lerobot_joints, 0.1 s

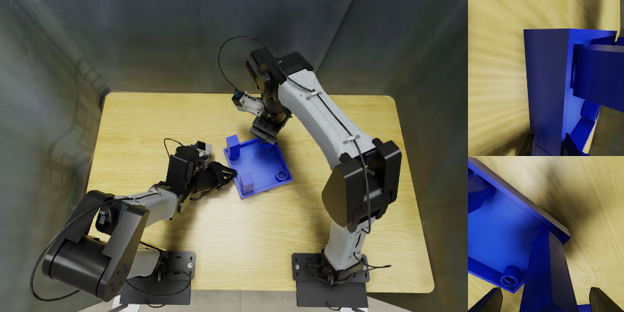R joints 26 116 104 -79 3 -33, 350 -71 126, 1 -5 -100, 86 -52 3, 74. L joints -19 90 18 25 36 -56, 250 37 23, 33 -74 -58, 20 -55 81, 24. Camera 39 25 781, 33 1 -94, 1 -100 0
{"right_j1.pos": 25.7, "right_j2.pos": 116.2, "right_j3.pos": 104.4, "right_j4.pos": -79.2, "right_j5.pos": 2.9, "right_j6.pos": -33.2, "right_grip.pos": 81, "left_j1.pos": -19.1, "left_j2.pos": 89.9, "left_j3.pos": 18.4, "left_j4.pos": 25.3, "left_j5.pos": 36.5, "left_j6.pos": -56.3, "left_grip.pos": 26}

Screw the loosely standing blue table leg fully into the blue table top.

{"right_j1.pos": 25.7, "right_j2.pos": 116.1, "right_j3.pos": 104.1, "right_j4.pos": -79.2, "right_j5.pos": 2.6, "right_j6.pos": -72.8, "right_grip.pos": 78, "left_j1.pos": -19.3, "left_j2.pos": 90.4, "left_j3.pos": 17.6, "left_j4.pos": 24.5, "left_j5.pos": 34.8, "left_j6.pos": -56.4, "left_grip.pos": 24}
